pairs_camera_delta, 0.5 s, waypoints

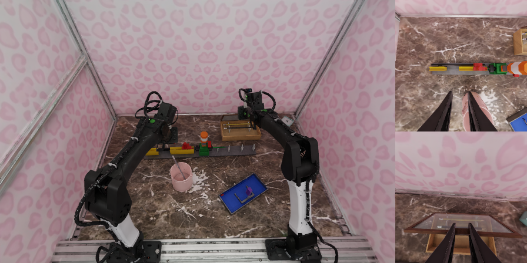R 244 -108 1016, -5 -20 98, 100 -5 4, 25. L -133 29 852, -1 17 99, 100 -3 2, 28. Camera 883, -1 -63 -77

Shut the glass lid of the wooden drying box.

R: position x=+2 y=+61 z=-2 rotation rx=-4.7 ry=+0.5 rz=+1.3 grip=-3 | L: position x=+0 y=+0 z=+0 grip=-1
